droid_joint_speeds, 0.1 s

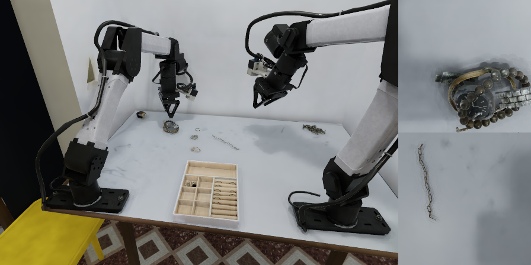R joints 26 80 68 -50 -5 -9, 295 -147 175, 38 29 -88, 60 -80 -1, 40. L joints -17 133 118 -78 -1 48, 426 184 72, -2 3 -100, -91 -42 1, 61. Camera -425 -21 467, 87 9 -49, 10 -100 0

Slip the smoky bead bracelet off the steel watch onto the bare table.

[0.00, 0.00, -0.02, 0.02, 0.00, 0.00, 0.56, 0.01, 0.07, 0.12, -0.11, 0.01, -0.03, 0.33]
